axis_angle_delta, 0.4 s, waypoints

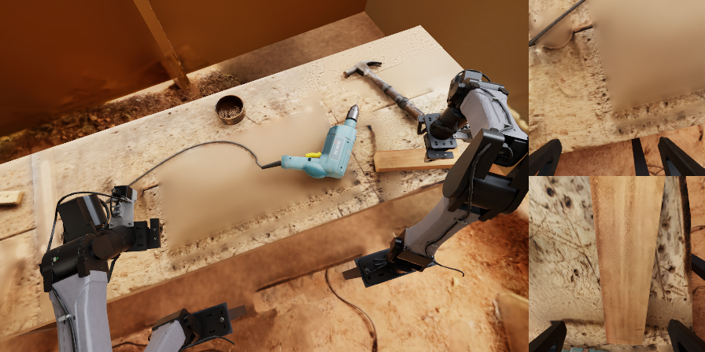R 277 -510 95, 4 0 -100, -96 29 -4, 91. L 257 318 210, 40 -3 -92, -22 -97 -7, 92. Camera 14 -2 855, 40 -2 -92, -29 -95 -10

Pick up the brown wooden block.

right position: -0.8 0.2 -0.1; rotation: 0.26 0.97 0.01 2.1; gripper: 9.1
left gripper: 9.2
